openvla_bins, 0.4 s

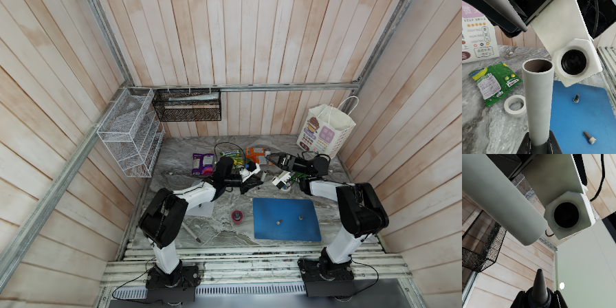R 156 12 771, -96 -27 -1, -2 9 -100, 24. L 128 121 827, 96 8 26, 12 73 -67, 13. Camera 905, -2 -64 -76

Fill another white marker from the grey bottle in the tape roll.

123 135 129 128 128 127 0 128 127 127 130 129 128 0
